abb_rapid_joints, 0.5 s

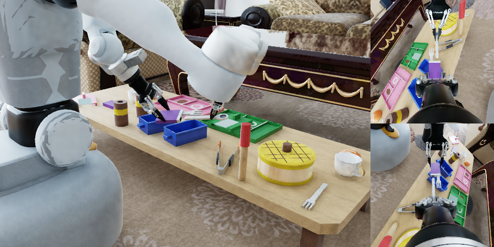R joints -26 31 -9 100 -9 7 -66, 449 -227 324, 20 44 -87, 84 38 39, 13. L joints 136 78 -69 -119 -102 10 -49, 401 -64 301, 52 -33 -79, -84 -39 -39, 52. Camera -434 -880 733, 70 61 -37, 66 -75 1
T_ROB_R: MoveAbsJ [-26.0,31.2,-9.1,99.7,-8.9,7.0,-66.2], vmax, fine, tool0;
T_ROB_R: g_MoveTo 12.5;
T_ROB_L: MoveAbsJ [135.7,77.5,-69.3,-118.8,-101.8,10.0,-49.2], vmax, fine, tool0;
T_ROB_L: g_MoveTo 51.7;

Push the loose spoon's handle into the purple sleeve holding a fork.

T_ROB_R: MoveAbsJ [-26.3,32.2,-9.7,101.3,-9.9,5.1,-65.9], vmax, fine, tool0;
T_ROB_R: g_MoveTo 0.0;
T_ROB_L: g_MoveTo 11.0;
